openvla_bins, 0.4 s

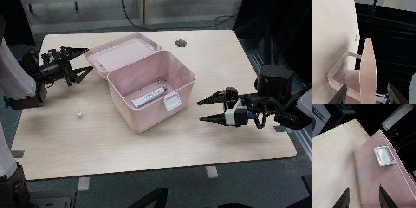R 130 19 606, -98 14 12, -17 -96 -22, 41. L -223 -142 707, 79 -44 43, -3 -73 -68, 62. Camera 566, 4 -61 -79

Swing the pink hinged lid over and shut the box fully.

128 128 128 128 128 128 116 131 126 130 129 128 127 174
